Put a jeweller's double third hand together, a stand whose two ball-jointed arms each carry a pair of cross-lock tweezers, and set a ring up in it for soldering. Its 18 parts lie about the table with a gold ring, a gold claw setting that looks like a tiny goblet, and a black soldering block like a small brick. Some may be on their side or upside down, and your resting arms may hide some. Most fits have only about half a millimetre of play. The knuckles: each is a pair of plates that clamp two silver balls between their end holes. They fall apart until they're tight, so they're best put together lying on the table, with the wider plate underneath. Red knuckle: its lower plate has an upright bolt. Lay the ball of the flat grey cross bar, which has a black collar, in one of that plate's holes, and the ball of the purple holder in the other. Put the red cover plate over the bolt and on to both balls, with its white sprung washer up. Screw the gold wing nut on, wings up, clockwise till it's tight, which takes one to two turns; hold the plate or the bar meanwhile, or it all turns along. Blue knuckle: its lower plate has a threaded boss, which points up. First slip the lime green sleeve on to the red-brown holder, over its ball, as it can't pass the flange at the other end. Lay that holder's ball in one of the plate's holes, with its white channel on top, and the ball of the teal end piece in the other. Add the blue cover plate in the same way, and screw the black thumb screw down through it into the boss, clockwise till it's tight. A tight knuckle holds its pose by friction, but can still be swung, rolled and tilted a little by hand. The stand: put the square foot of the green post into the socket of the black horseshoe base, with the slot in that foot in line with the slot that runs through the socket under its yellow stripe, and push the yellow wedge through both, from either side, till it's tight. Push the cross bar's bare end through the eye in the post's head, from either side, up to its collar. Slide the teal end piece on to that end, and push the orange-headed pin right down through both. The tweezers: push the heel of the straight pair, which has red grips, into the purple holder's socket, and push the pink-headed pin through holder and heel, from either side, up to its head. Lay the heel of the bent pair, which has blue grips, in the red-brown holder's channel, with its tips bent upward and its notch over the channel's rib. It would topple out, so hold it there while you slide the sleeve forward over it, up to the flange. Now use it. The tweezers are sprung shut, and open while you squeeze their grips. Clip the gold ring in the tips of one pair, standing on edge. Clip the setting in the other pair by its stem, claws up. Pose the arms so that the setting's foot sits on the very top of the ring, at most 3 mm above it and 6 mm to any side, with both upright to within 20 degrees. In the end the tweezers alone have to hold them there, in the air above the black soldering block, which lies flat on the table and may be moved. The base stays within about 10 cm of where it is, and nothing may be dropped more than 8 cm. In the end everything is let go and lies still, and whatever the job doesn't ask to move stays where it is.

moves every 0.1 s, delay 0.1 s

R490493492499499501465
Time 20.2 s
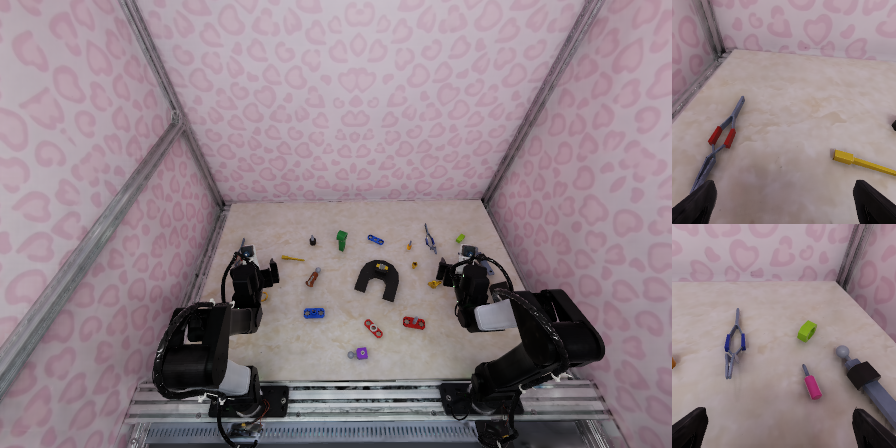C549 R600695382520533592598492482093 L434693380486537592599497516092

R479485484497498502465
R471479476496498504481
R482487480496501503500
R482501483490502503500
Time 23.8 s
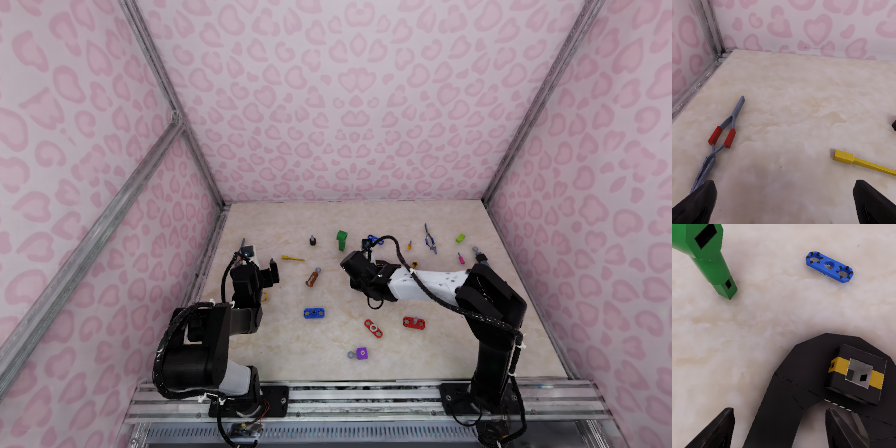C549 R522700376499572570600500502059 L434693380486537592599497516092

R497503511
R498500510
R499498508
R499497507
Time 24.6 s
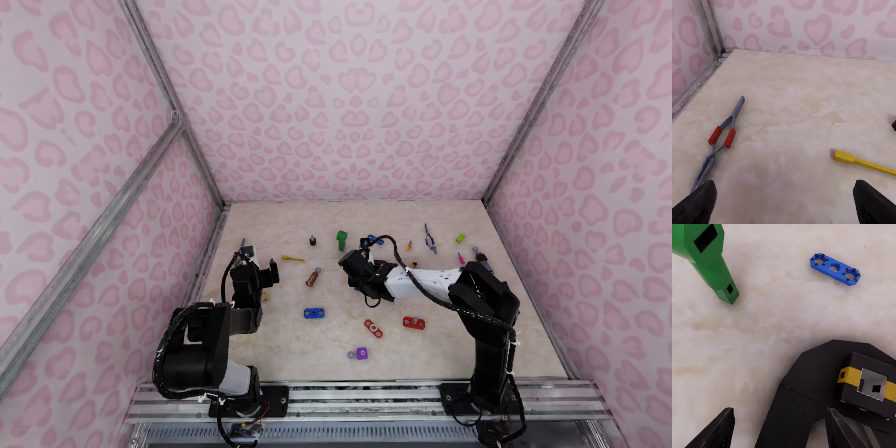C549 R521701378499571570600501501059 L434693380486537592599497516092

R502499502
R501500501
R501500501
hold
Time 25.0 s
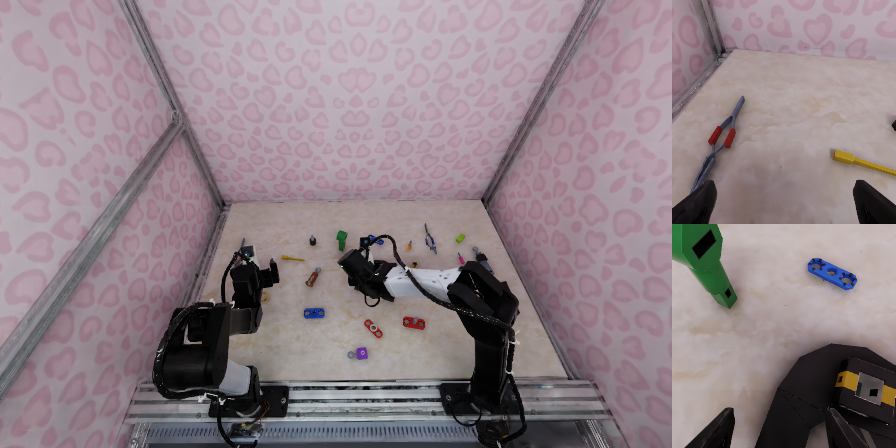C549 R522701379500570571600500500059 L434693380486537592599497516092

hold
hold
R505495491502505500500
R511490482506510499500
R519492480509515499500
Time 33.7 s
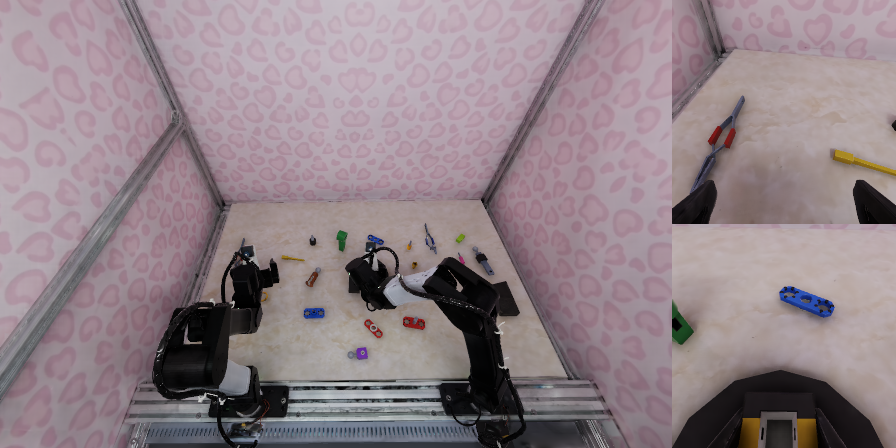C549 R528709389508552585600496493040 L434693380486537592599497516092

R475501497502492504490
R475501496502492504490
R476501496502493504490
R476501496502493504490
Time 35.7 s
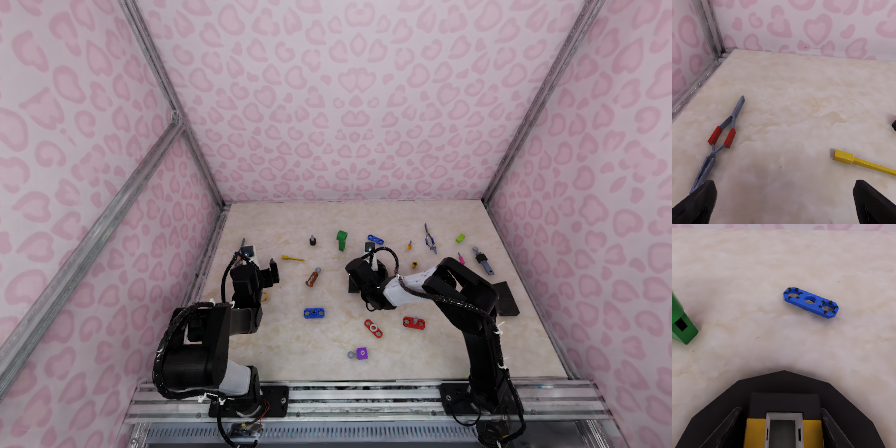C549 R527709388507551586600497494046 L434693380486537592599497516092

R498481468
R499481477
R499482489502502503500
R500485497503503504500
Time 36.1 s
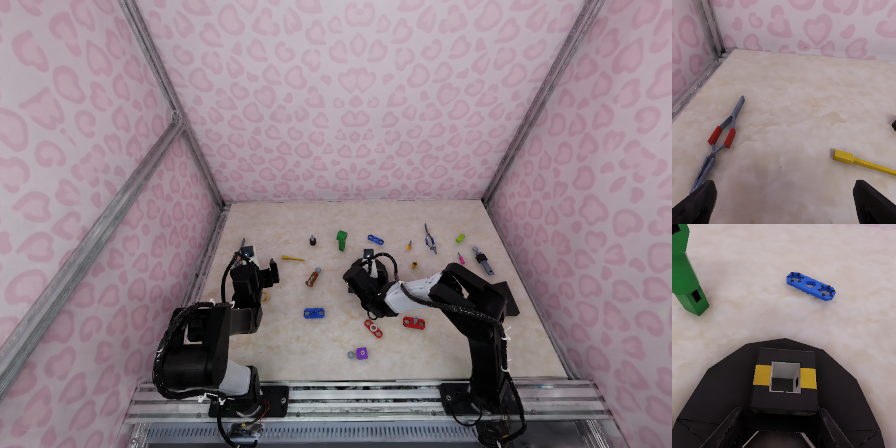C549 R526708380506554584600493497046 L434693380486537592599497516092

R502486499503503504500
R503486501503504504500
R502486501503503504500
R502488501503503503500
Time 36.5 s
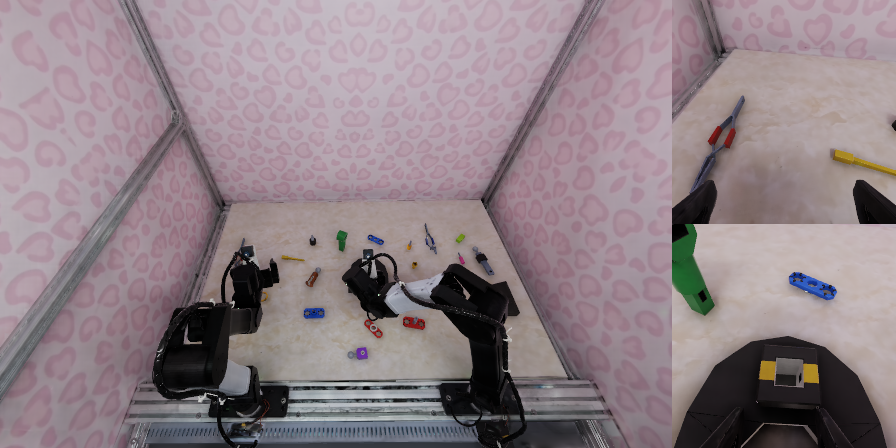C549 R526707380506554584600494497046 L434693380486537592599497516092

R502492501503502502500
R503497500
R503499500
R501498501
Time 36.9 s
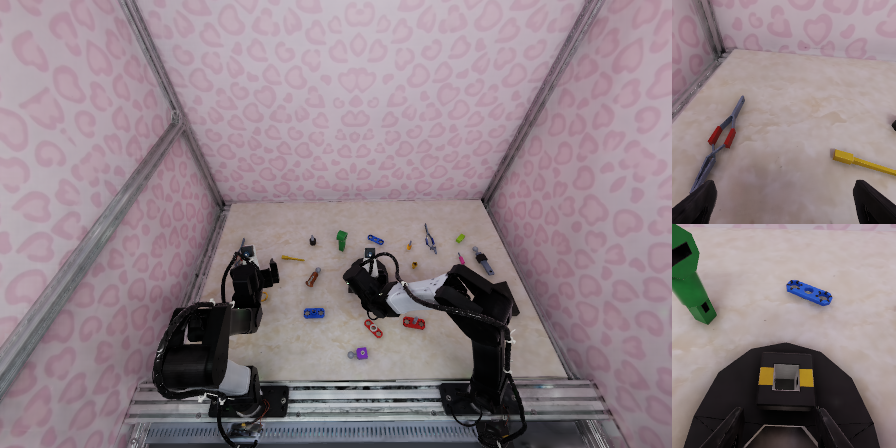C549 R526705380506552585600496495046 L434693380486537592599497516092

R499497502
R499498501
R499498501
hold
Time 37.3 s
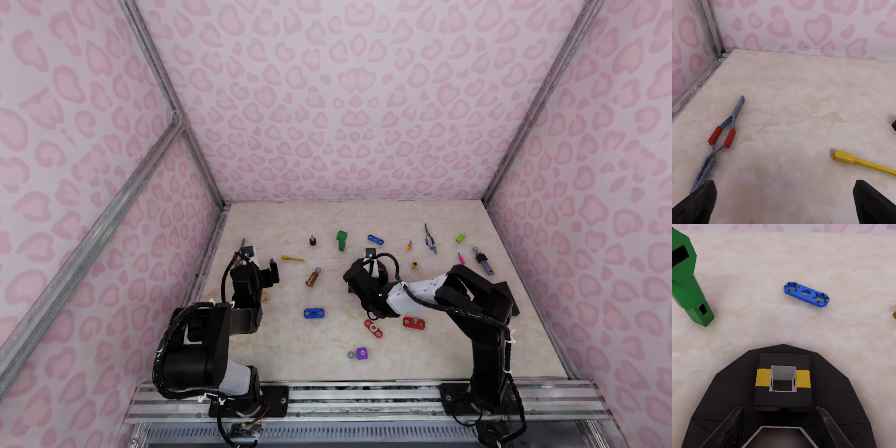C549 R527705380506551586600497495046 L434693380486537592599497516092

hold
hold
L517490504495505500460
L533480508490510500460
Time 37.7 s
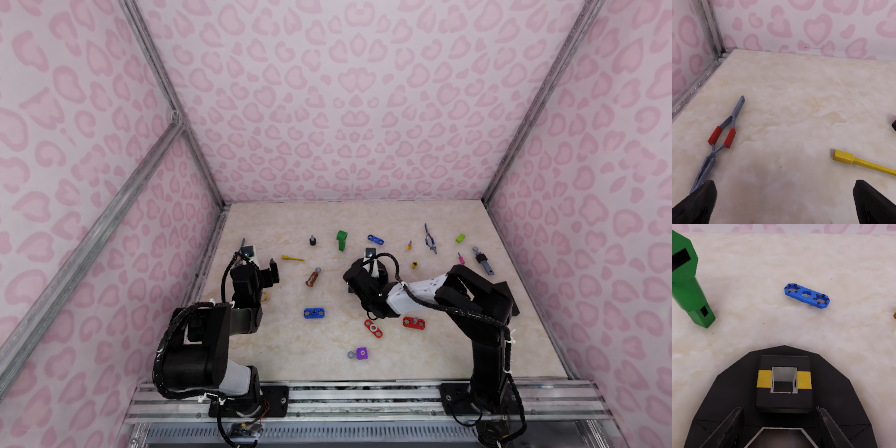C549 R527704380506551586600497495046 L434694380486538592599497516083

L542475516487512500470
L542478520486512501490
L537497517482511502495
L524512507483507502500
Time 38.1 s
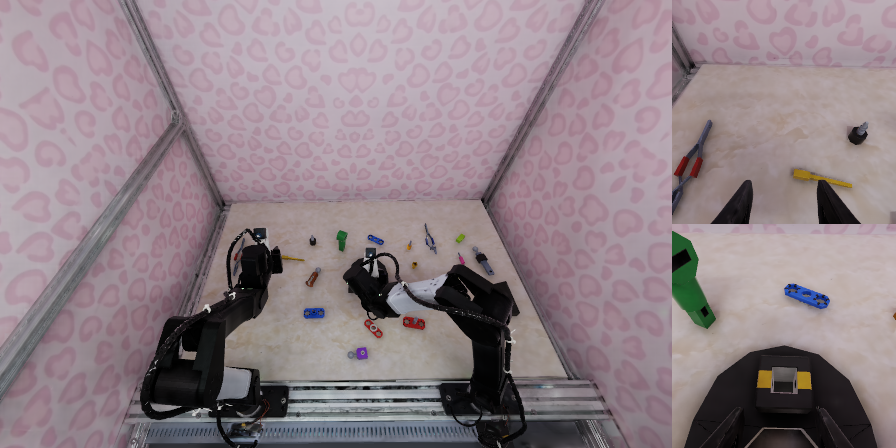C549 R527704380506551586600497495046 L447682388498542591600498503044

L525513506483507502500
L529508509484509502500
L538498516485511502500
L528497512489509502500
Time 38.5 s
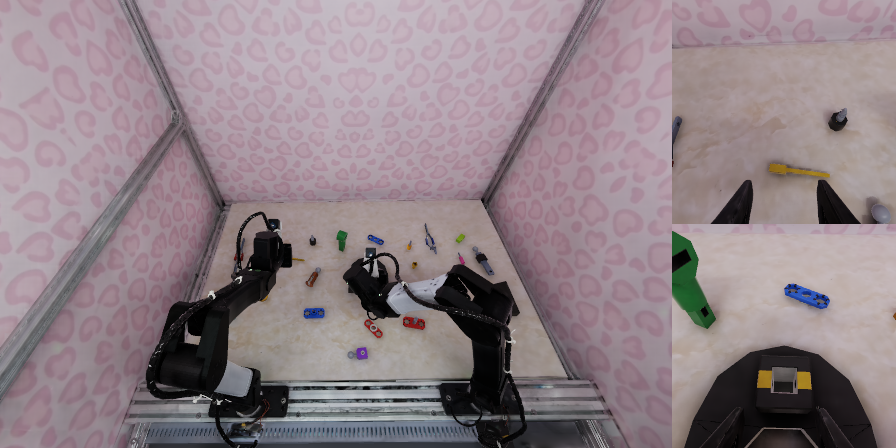C549 R527704380506551586600497495046 L455684392504556583600500496044

L529501508488509503500
L532506506486509503500
L541504511485511504500
L530503506489509503500
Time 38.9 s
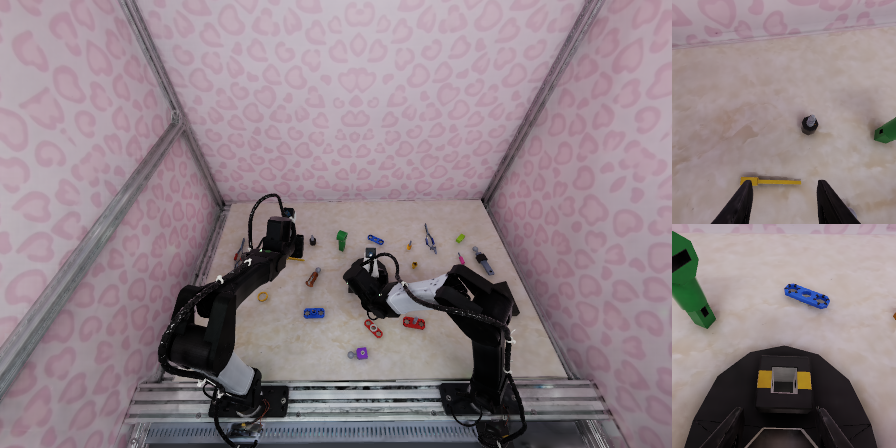C549 R527704380506551586600497495046 L466682397510564576599500486044

L529505503488509503500
L531508502487509504500
L541507507486511504500
L533507503489510504500
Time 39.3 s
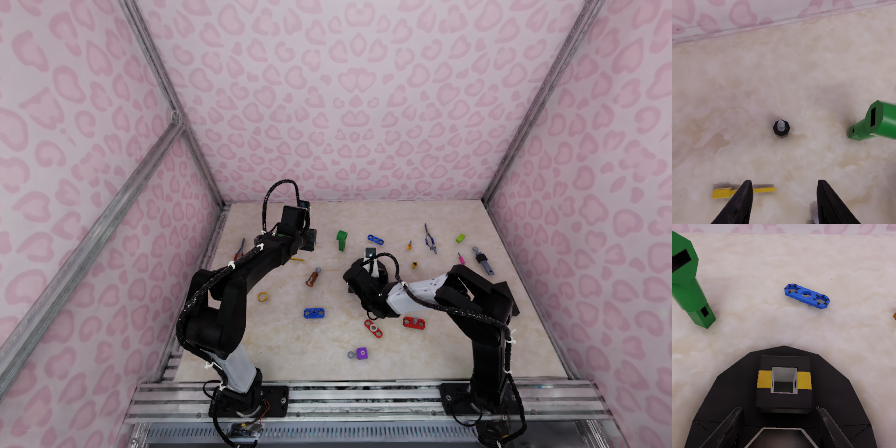C549 R527704380506551586600497495046 L476682401515571568597500478044

L531512500488509504500
L531516499487509505500
L537516502487510505500
L531514499489509504500
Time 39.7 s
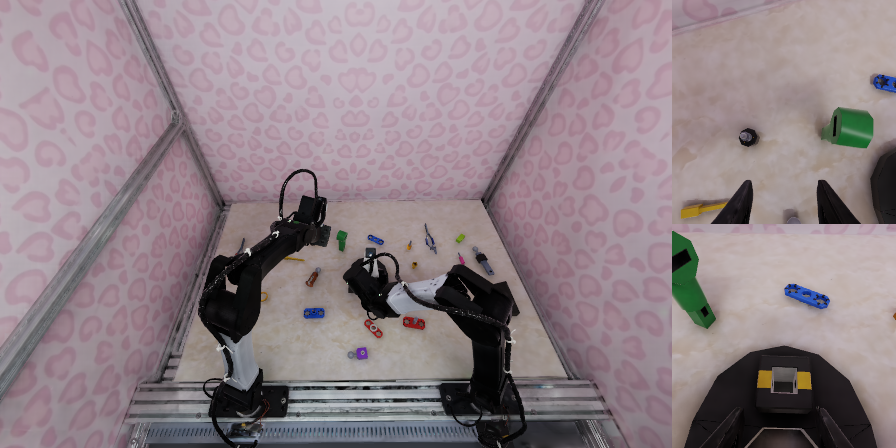C549 R527704380506551586600497495046 L488684403519578559595500469044

L523516496491507503500
L516516497492505503500
L515516500494505503500
L515515501495505502500
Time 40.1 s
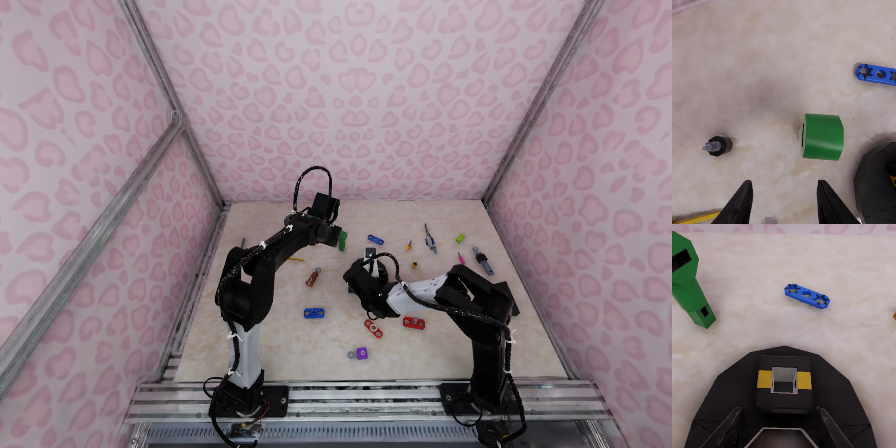C549 R527704380506551586600497495046 L495689404521583552593500463044

L513512500495505502500
L512509500496504502500
L511507500497503502500
L511508499497503501500
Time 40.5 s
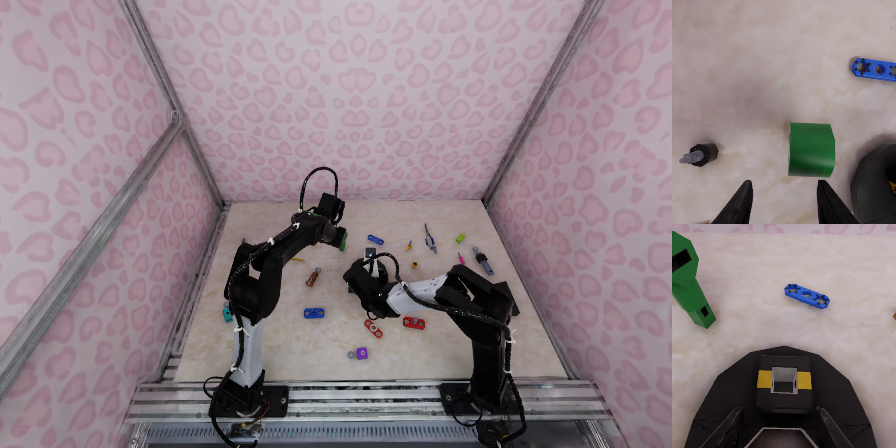C549 R527704380506551586600497495046 L498692405521585548592500460044

L510508499497503501500
L509508500497503501500
L507506500497503501500
L505505498498502502500
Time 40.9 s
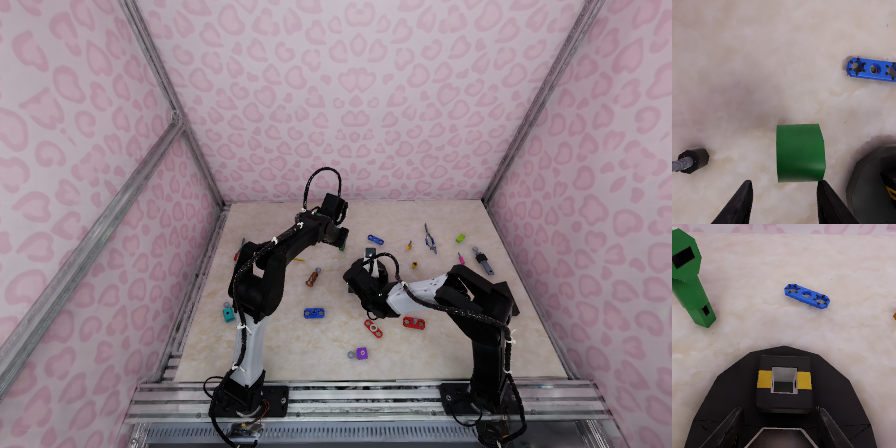C549 R527704380506551586600497495046 L500694405522586547591499459044

L504503498498502501500
L504503498
L503502498
L503502499
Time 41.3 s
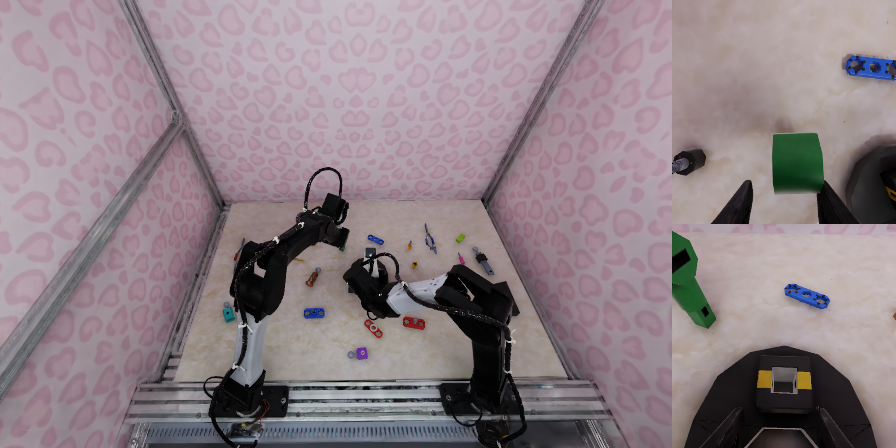C549 R527704380506551586600497495046 L501694405522586546591499459044

L503502499
L503502498
L501502498
hold
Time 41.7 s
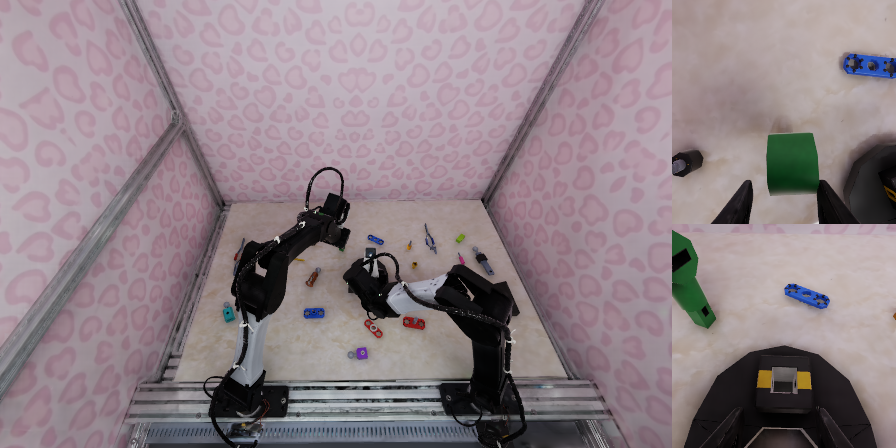C549 R527704380506551586600497495046 L502695405522587545591500458044

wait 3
L502508505500499500500
L505514508500498500500
L506517510
L506515510501497500500
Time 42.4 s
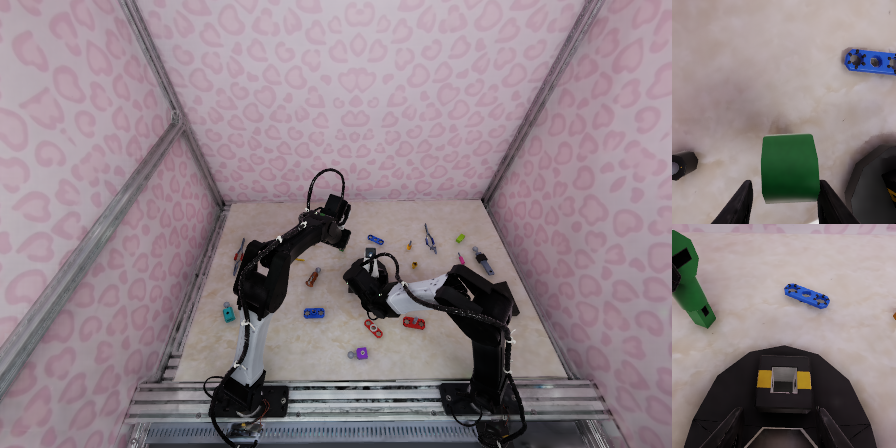C549 R527704380506551586600497495046 L502698405521588543590500457044

L506508511503497499500
L506502512504497498500
L505501512504497498500
L504502512503497498500
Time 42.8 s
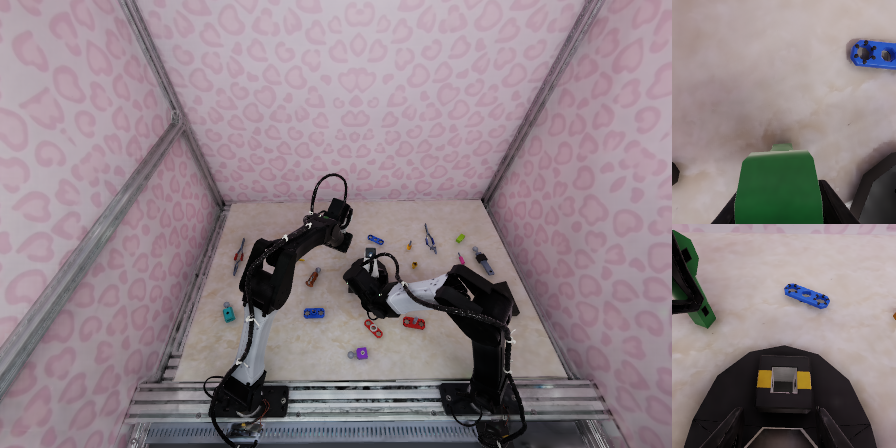C549 R527704380506551586600497495046 L504703406521588542590499457044

L503504511503497499500
L502503509503497499500
L502501508503497499500
L502500508503497499500
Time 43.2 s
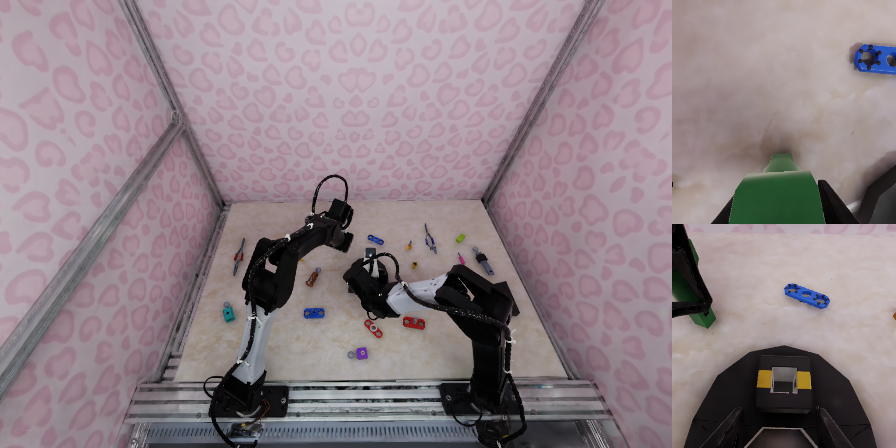C549 R527704380506551586600497495046 L504705408521588543590499457044

L501500507502497499500
L501499507502497499500
L500498506502497499500
L500497506502497499500
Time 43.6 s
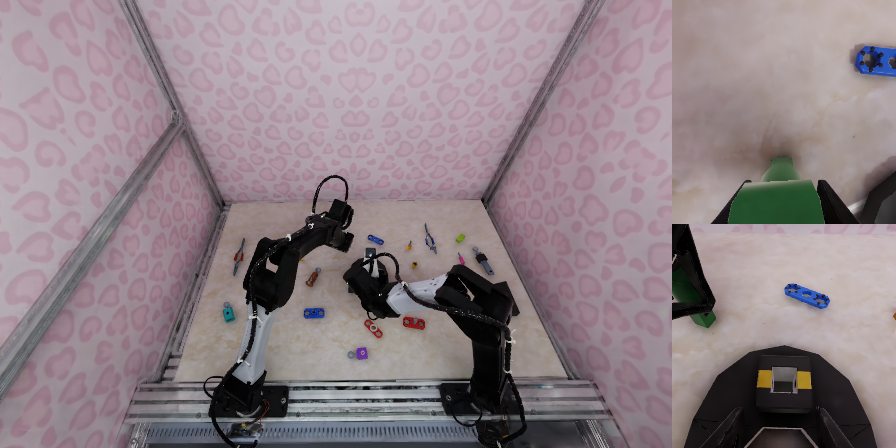C549 R527704380506551586600497495046 L505705408521588543590499457044

L500497505502497499500
L500497505502497499500
L500498505502497499500
L500498504502498500500
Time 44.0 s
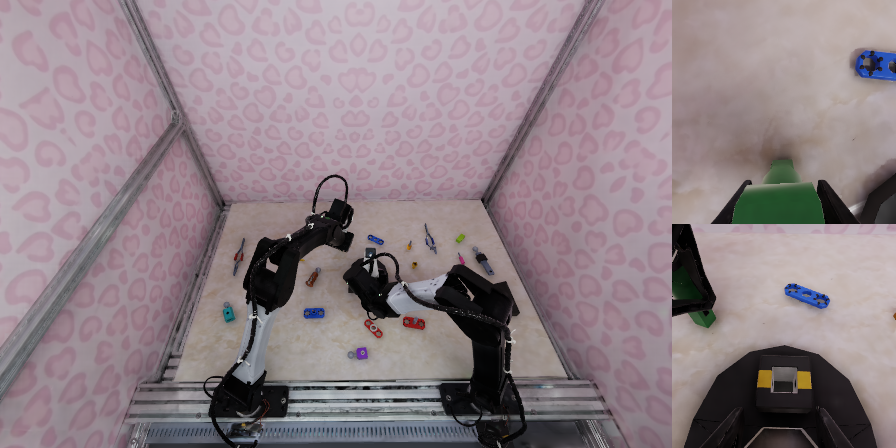C549 R527704380506551586600497495046 L505705409521587544591499458044

L500499503
hold
hold
hold
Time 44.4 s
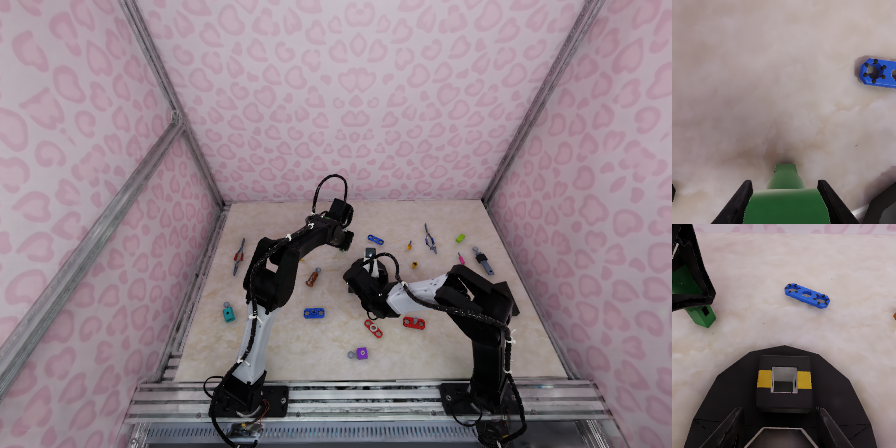C549 R527704380506551586600497495046 L505705410520587545591500460044

L501500499500500500460
L500500499500500500460
L500500499500500500474
L500500499500500500474
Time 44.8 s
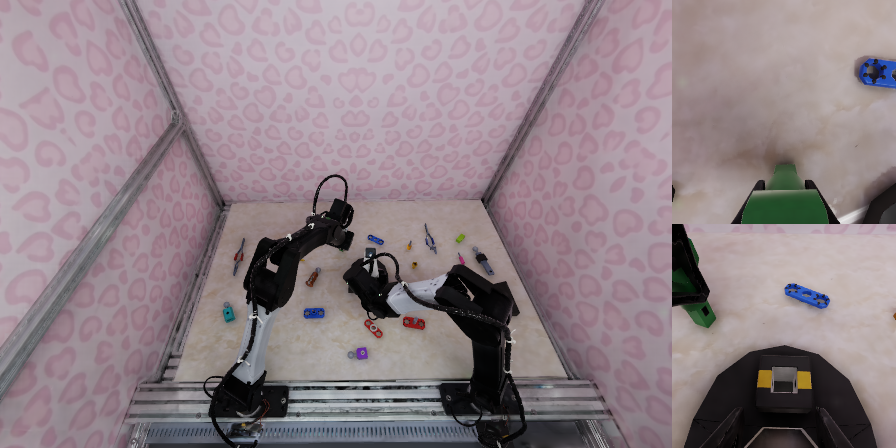C549 R527704380506551586600497495046 L505705410520587546591500460027

L500500499500500500474
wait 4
R501497485502500500500 L501490498
R502494471505499500500 L502480497499499499490
R502492466506498501500 L502475497
R502487466509500503500 L512471488497495498490
R504484469511502504500 L522469480497490496490
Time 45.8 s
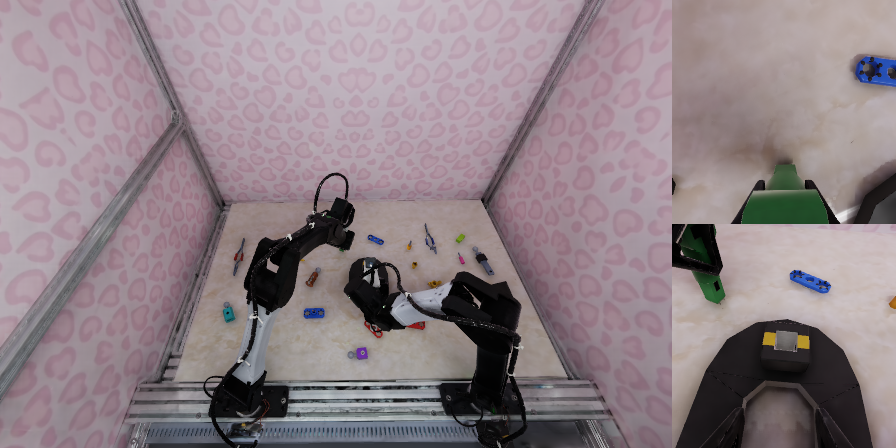C549 R526705370502551586600495500046 L505703409519588544592500461027

R505484471511503504500 L525471475496488496490
R505483469512502504500 L528470471495486495490
R506483468512503505500 L525466473496484494490
R507484469511503505500 L519465478497483494490
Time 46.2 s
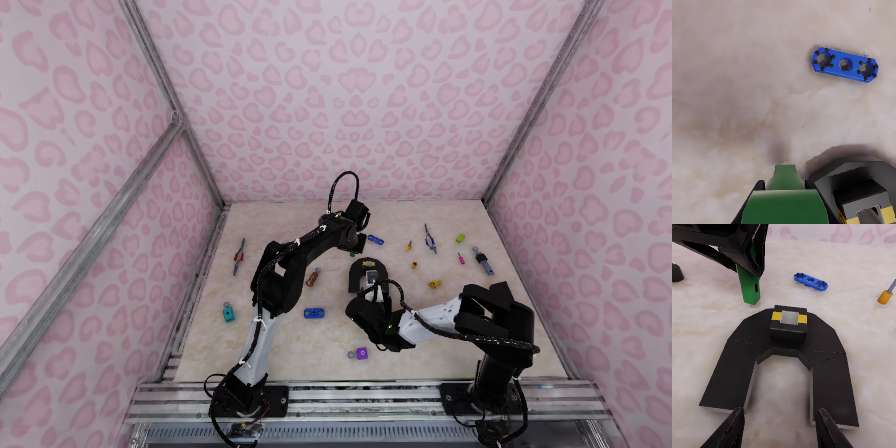C549 R526701358499544590600495504046 L515700400518590540595495468027

R506487482509504504500 L516468479497483495490
R507491495507505503500 L513470480497484496490
R507495502505506502500 L511472483497486496490
R506497503504505502500 L513475484497489496490
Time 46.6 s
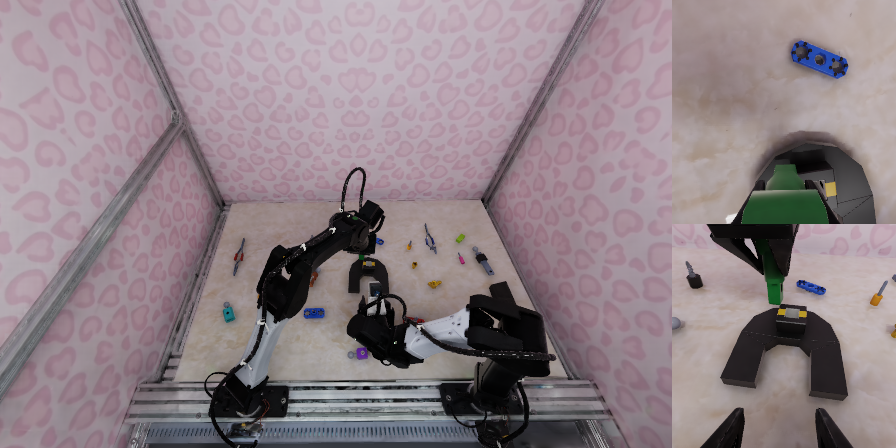C549 R526699351496538592600497505046 L522695394515591539598491483027

R505497503503505502500 L509481486497491497490
R505498503503504502500 L503487490497492499490
R503499502502503501500 L498497493497493500490
R502500501 L496501496498495501490
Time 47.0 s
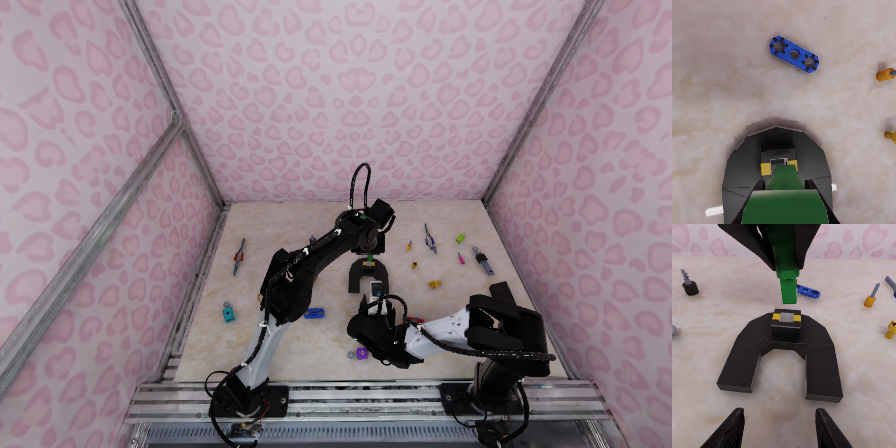C549 R527698352498536593600499502046 L527690390517591538599486490027

L497505497499496501490
R501502500 L497507497499497502490
R500502500 L498509496499497502490
R500503500 L498507498
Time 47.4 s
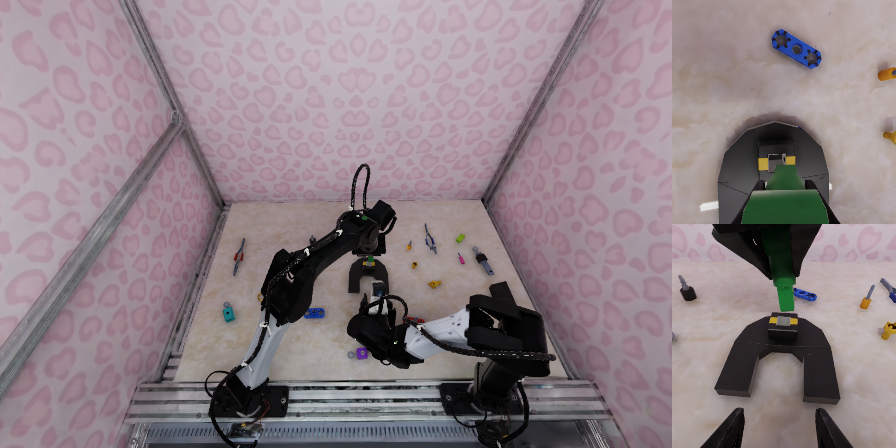C549 R528697352499535594600500501046 L528690389516591537599486493027

R500503500 L497506500
R500502500 L496504501
L495503501
L495503501
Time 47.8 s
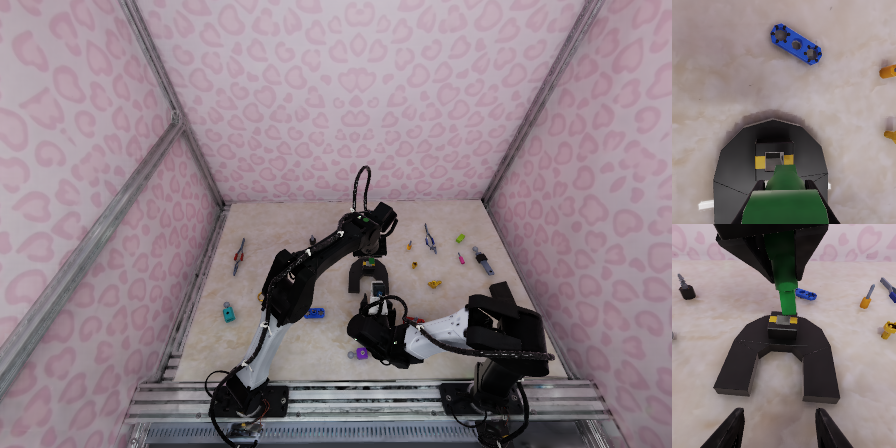C549 R528697352500535594600500501046 L528691388516592537599486494027

L495502501
L496501501
L497501501
L498500501
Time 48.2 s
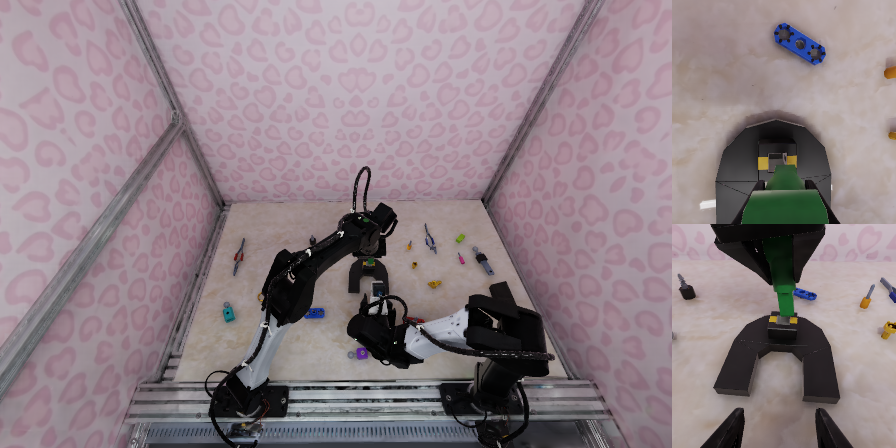C549 R528697352500535594600500501046 L527692388514592537599487495027

hold
hold
L497502502
L496503503
L497506502
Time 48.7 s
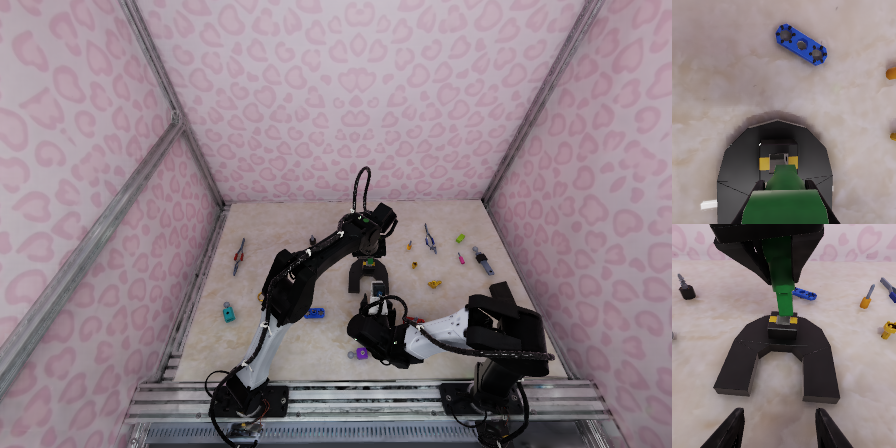C549 R528697352500535594600500501046 L527692388514592538599487495027

L499508502
L500507502
L500505503
L500504503
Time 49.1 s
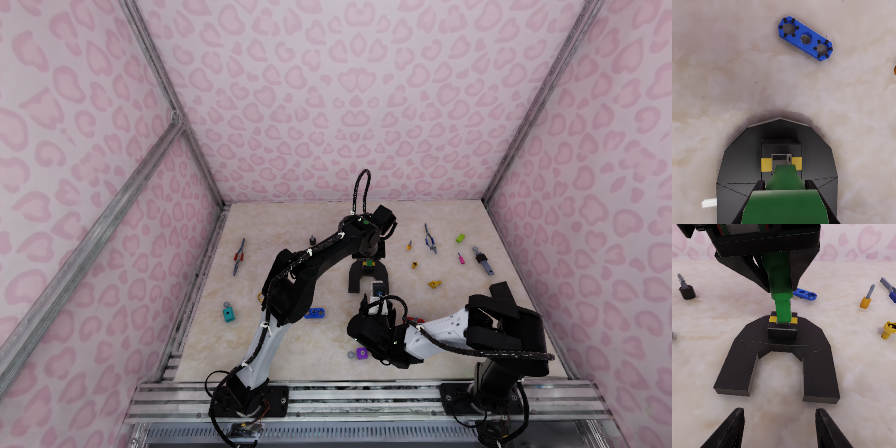C549 R528697352500535594600500501046 L527694388513592537599488495027

L500505502
L500505502
L500504502
L499502502
